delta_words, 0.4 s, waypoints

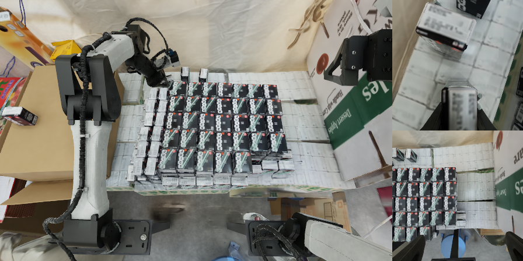R 283 250 230, 1 89 46, 100 0 -3, 94. L -129 587 504, 47 87 15, 34 -1 -94, 33. Camera 642, -1 90 43, 100 1 0

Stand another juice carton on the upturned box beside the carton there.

R right 0 tipaway 0 L up 93 near 1 ccw 6 close 5
